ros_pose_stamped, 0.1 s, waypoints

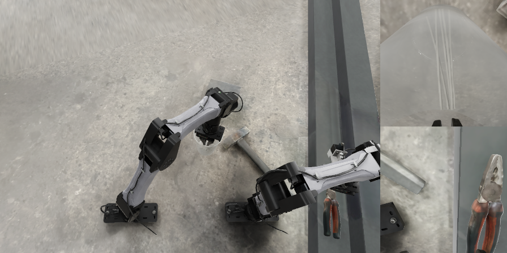R 57 -444 193, -1 -3 -100, -26 -96 4, 55. L 252 -63 109, -19 8 -98, -37 -93 0, 10. Camera -123 17 952, 47 -1 -88, -1 -100 1
right_pose: {position: {x: 0.0571, y: -0.4440, z: 0.1932}, orientation: {x: 0.991, y: -0.132, z: -0.004, w: 0.017}}
right_gripper: {position: 0.0547}
left_pose: {position: {x: 0.2515, y: -0.0627, z: 0.1090}, orientation: {x: -0.977, y: 0.189, z: 0.100, w: 0.022}}
left_gripper: {position: 0.0095}

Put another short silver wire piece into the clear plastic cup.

right_pose: {position: {x: 0.0883, y: -0.4263, z: 0.2020}, orientation: {x: 0.985, y: -0.174, z: -0.001, w: 0.013}}
right_gripper: {position: 0.0540}
left_pose: {position: {x: 0.2507, y: -0.0582, z: 0.1378}, orientation: {x: -0.983, y: 0.171, z: 0.070, w: 0.015}}
left_gripper: {position: 0.0083}
